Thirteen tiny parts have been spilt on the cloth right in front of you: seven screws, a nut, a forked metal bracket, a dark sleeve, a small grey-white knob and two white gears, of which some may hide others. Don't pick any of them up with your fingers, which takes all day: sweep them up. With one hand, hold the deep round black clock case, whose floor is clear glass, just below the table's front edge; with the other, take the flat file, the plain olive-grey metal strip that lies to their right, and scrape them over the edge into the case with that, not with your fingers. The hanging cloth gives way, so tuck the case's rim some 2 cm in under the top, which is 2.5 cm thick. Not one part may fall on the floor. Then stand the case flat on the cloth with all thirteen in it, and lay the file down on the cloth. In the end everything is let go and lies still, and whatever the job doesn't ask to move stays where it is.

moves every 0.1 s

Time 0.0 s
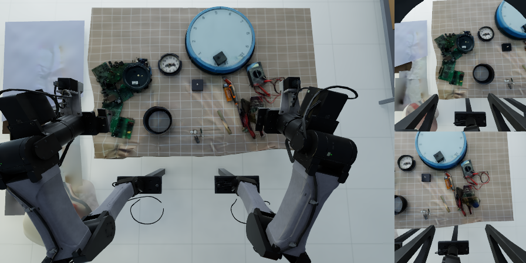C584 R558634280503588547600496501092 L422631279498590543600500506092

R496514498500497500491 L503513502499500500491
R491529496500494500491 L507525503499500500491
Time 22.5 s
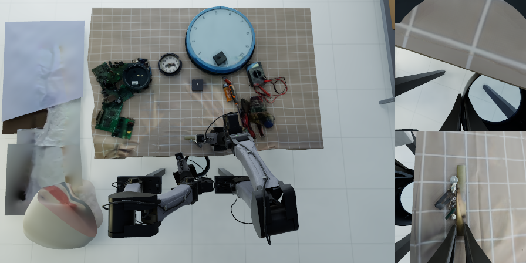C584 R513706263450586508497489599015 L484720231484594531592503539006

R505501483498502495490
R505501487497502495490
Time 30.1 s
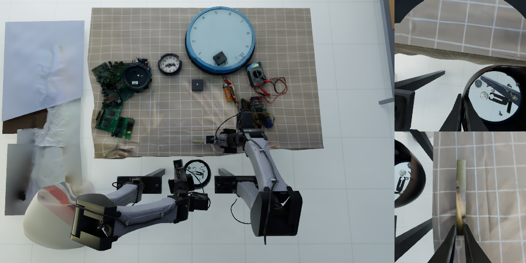C584 R523701258451587498498501600015 L484702224496594533598497521006

R506506515503499495490 L471460509501505507495
R506506514504499494490 L463468518501505507495
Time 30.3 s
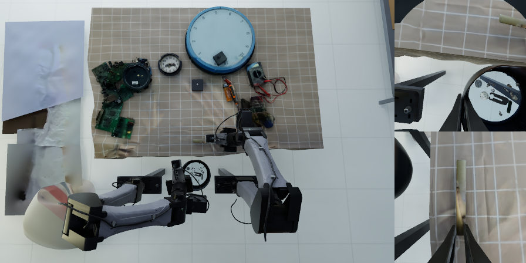C584 R523702259452588498498501600015 L482696225497594533598496519006

R506504512503499494490 L458480528501505507495
R505501511503499495490 L455490535501505507495
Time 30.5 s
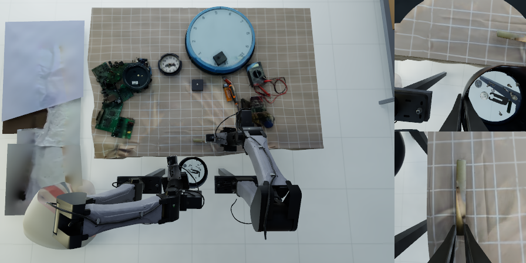C584 R524703259452588498498501600015 L480692228498594534598495519006

R505500509503499495490 L455499533501506508495
R504499509503499496490 L458502531500508508495
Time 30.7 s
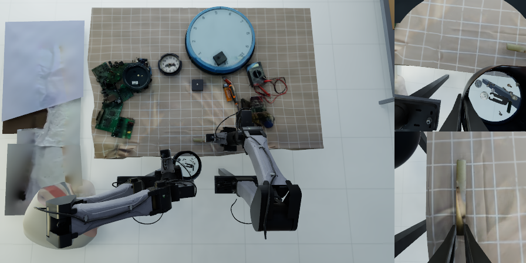C584 R524703260453588499498500600015 L471691236495594534598498520006

R504500508503499496490 L463502531500509506495
R504500508502499496490 L467502530499509505495
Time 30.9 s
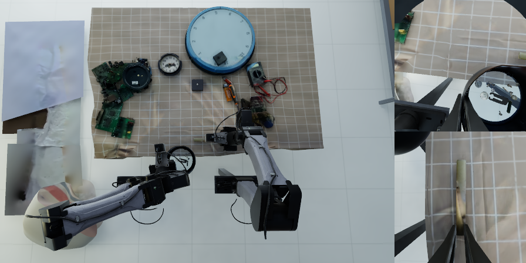C584 R524703260454589499498500600015 L465691241492594534598501520006

R503500507502499496490 L472502530500510502495
R502500504 L476503530499511501495
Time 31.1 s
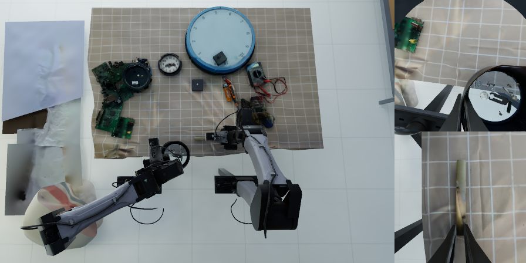C584 R525703262455590500498498600015 L458691247489593534598504520006

L480504529499512499495
L483504529498513498495
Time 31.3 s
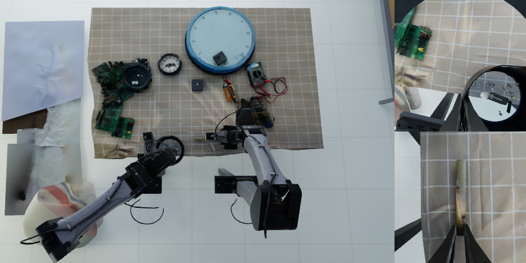C584 R525703262456590500497498600015 L454691251487593534598506521006

L486504530499514496495
L489503530500514495495
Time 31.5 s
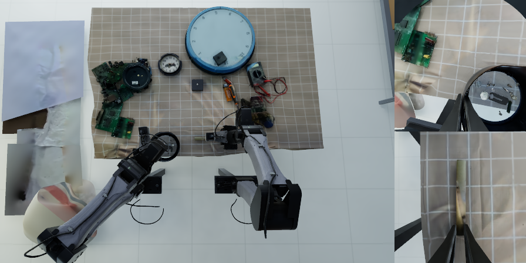C584 R525703262457590500497498600015 L447692256486594532598508519006

L491502532501515494495
L492502534501515494495
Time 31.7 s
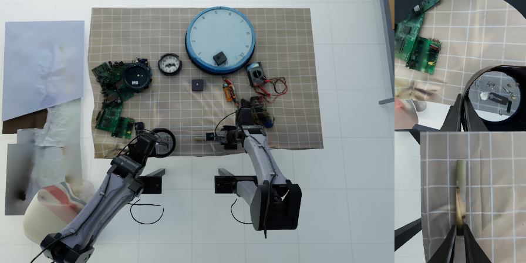C584 R525703262457590500497498600015 L443692260486594531598508517006

L494502534501514494495
L503499527503513493495
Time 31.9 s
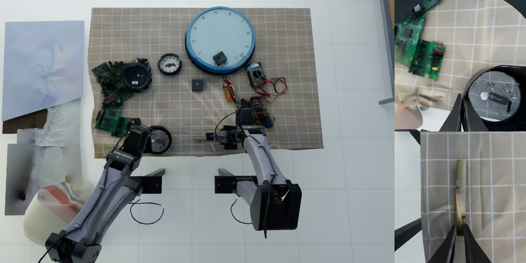C584 R525703262457590500497498600015 L439694263486595528598510516006

L507498528506512492495
L508497529507510492495
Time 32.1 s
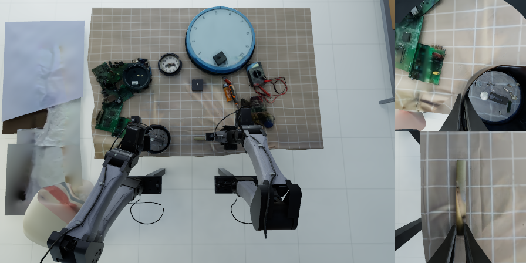C584 R525703262457590500497498600015 L438695265487595528599510512006

L506498527507508492495
L508500525507507492495
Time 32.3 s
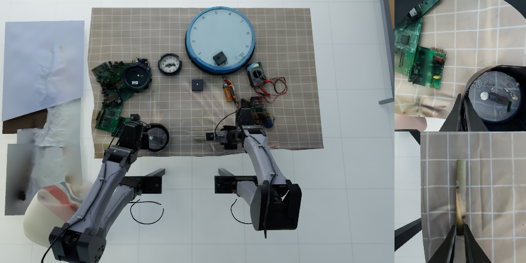C584 R525703262457590500497498600015 L436697267487595528599510510006

L510499523508506492495
L510501520507505492495
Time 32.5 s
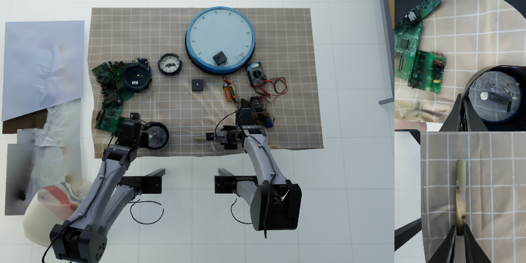C584 R525703262457590500497498600015 L436697269488595529599510509006

L510501517507505492495
L510503514506504493495
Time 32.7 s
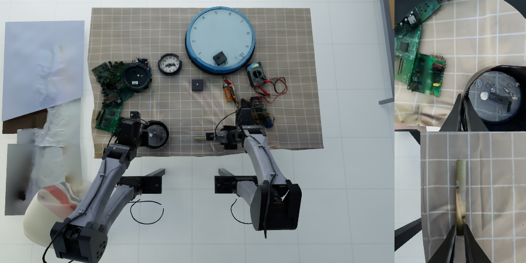C584 R525703262457590500497498600015 L435697271489595530599509508006

L510506511505504493495
L510506508504503493495
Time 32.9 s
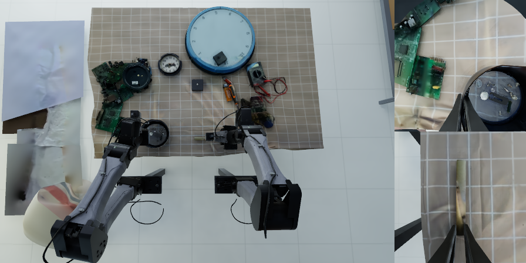C584 R525703262457590500497498600015 L435698272489595531599509508006

L510506506504503493495
L510506505504503493495
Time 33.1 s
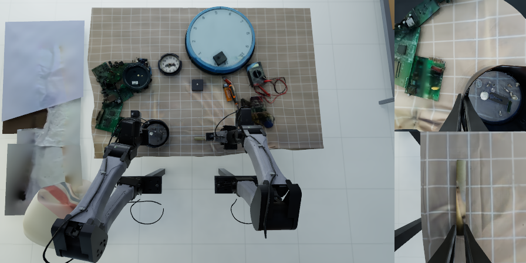C584 R525703262457590500497498600015 L435699272489594531599509508006

L510505505504503493495
L509505504503503494495
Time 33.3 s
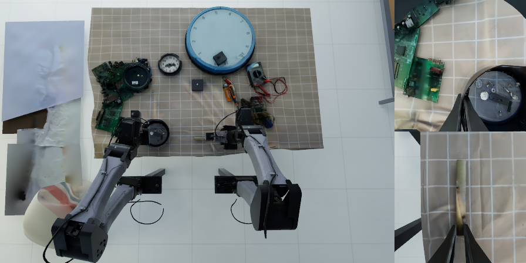C584 R525703262457590500497498600015 L436699273490594532599508508006

L509504503502503494495
L508504502502503494495
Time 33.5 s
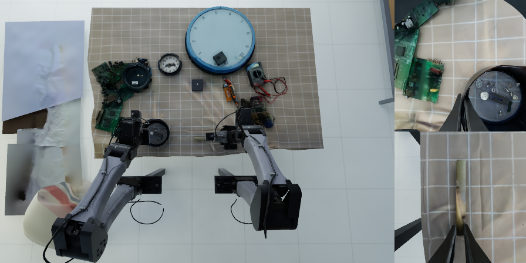C584 R525703262457590500497498600015 L436699273490594532599508508006

L508504501502503494495
L508504501502503495495
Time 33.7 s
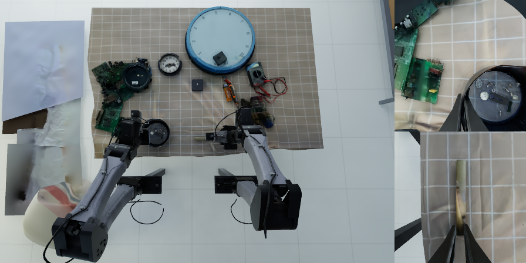C584 R525703262457590500497498600015 L436699273492594533600506507006

L508503501502503495495
L506501501501502497495
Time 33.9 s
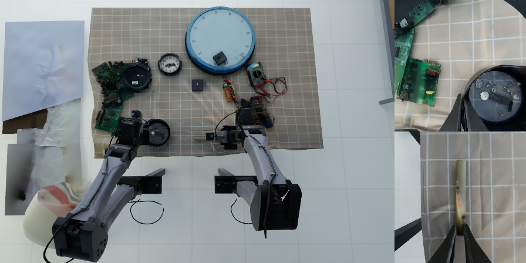C584 R525703262457590500497498600015 L437700273493594533600505506006

L504499501
L503499500
